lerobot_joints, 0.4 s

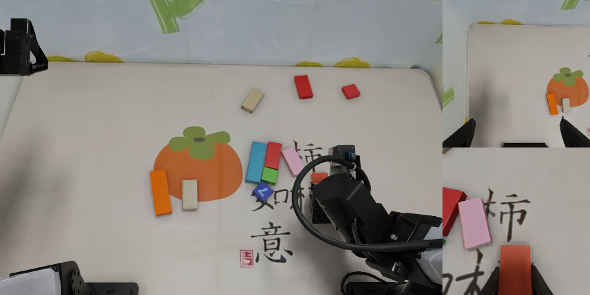R joints 46 69 8 5 30 35, 215 -175 14, 70 2 -71, 3 -100 0, 31. L joints 12 78 98 -85 8 12, 275 319 310, 43 -3 -90, -2 -100 2, 92. Camera -3 45 619, 45 -1 -89, 0 -100 2
{"right_j1.pos": 46.4, "right_j2.pos": 68.8, "right_j3.pos": 8.2, "right_j4.pos": 5.3, "right_j5.pos": 29.8, "right_j6.pos": 35.3, "right_grip.pos": 34, "left_j1.pos": 12.1, "left_j2.pos": 78.4, "left_j3.pos": 98.1, "left_j4.pos": -85.4, "left_j5.pos": 7.5, "left_j6.pos": 11.8, "left_grip.pos": 100}

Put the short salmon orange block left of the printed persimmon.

{"right_j1.pos": 46.5, "right_j2.pos": 59.9, "right_j3.pos": 9.3, "right_j4.pos": 2.2, "right_j5.pos": 30.0, "right_j6.pos": 35.5, "right_grip.pos": 0, "left_j1.pos": 12.1, "left_j2.pos": 78.4, "left_j3.pos": 98.1, "left_j4.pos": -85.4, "left_j5.pos": 7.5, "left_j6.pos": 11.8, "left_grip.pos": 100}
